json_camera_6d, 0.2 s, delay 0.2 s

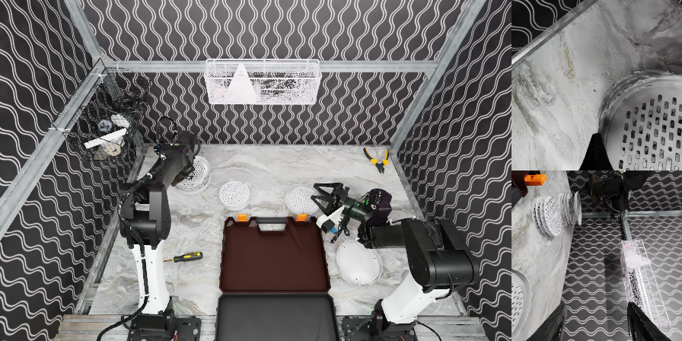R 197 72 854, -86 -38 33, 0 -65 -76, 61. L -305 25 992, -43 29 85, 65 -56 52, 1. Camera 879, 0 -64 -77
{"right": {"position": [0.197, 0.072, 0.854], "rotation": [-0.504, 0.655, -0.563, -0.001, -0.652, -0.758], "gripper": 0.061}, "left": {"position": [-0.305, 0.025, 0.992], "rotation": [-0.631, -0.774, -0.050, 0.646, -0.561, 0.517], "gripper": 0.001}}

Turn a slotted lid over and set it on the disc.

{"right": {"position": [0.198, 0.072, 0.854], "rotation": [-0.504, 0.655, -0.563, -0.001, -0.652, -0.758], "gripper": 0.062}, "left": {"position": [-0.305, 0.011, 0.979], "rotation": [-0.632, -0.772, -0.071, 0.647, -0.576, 0.500], "gripper": 0.000}}
